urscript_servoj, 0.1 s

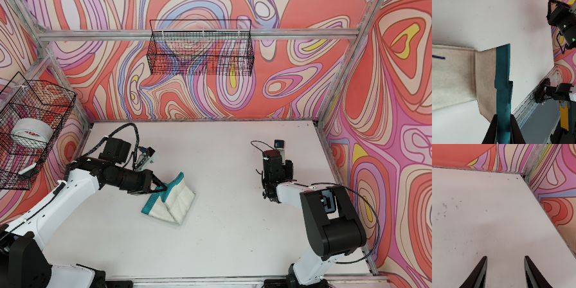R joints 11 96 42 18 36 2, 426 -319 105, 77 -44 -47, -33 -90 30, 39. L joints -16 80 63 -50 41 -12, 268 118 189, 12 -72 -69, -27 -69 68, 12. Camera -123 -55 887, 63 0 -77, -1 -100 0
servoj([0.2004, 1.6737, 0.7411, 0.3220, 0.6237, 0.0380]) # right
rq_move(146) # right
servoj([-0.2711, 1.3999, 1.1073, -0.8645, 0.7213, -0.2008]) # left
rq_move(223) # left

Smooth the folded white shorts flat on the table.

rq_move(144) # right
servoj([-0.1060, 1.5064, 1.1280, -1.0071, 0.8399, 0.0482]) # left
rq_move(255) # left
